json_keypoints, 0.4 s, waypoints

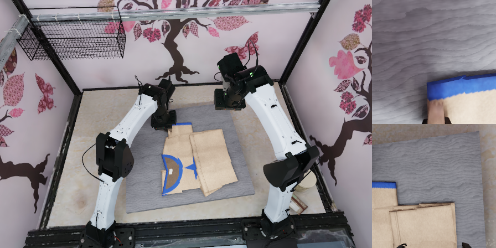R 387 -153 282, 36 12 -93, 1 -99 -13, 45. L 401 57 119, 0 -18 -98, -3 -98 18, 12. Camera -97 3 922, 54 -2 -84, -6 -100 -1
{"right": {"points": [343.7, -168.2, 392.8, 386.2, -121.1, 285.9, 387.0, -185.9, 277.6]}, "left": {"points": [400.9, 78.8, 237.0, 400.2, 41.9, 121.8, 401.3, 72.9, 116.2]}}

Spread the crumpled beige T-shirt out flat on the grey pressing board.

{"right": {"points": [343.7, -168.1, 392.9, 386.2, -121.0, 286.0, 387.0, -185.9, 277.7]}, "left": {"points": [394.9, 78.0, 252.7, 398.6, 44.4, 137.1, 399.6, 64.0, 133.2]}}
